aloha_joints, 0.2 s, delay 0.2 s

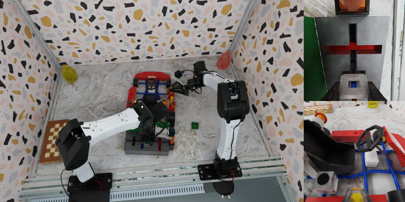R joints 3 121 83 -32 -64 -65, 429 -125 101, 11 91 -41, 99 -12 -2, 14. L joints -59 99 77 -63 6 38, 150 8 101, -4 -13 -99, -99 14 2, 36. Camera -157 17 910, 54 -3 -84, -8 -100 -2
[-1.038, 1.734, 1.336, -1.093, 0.109, 0.663, 0.39, 0.060, 2.106, 1.457, -0.552, -1.116, -1.131, 0.15]

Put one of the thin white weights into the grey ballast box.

[-1.036, 1.732, 1.336, -1.107, 0.099, 0.664, 0.27, 0.061, 2.117, 1.447, -0.535, -1.114, -1.138, 0.00]
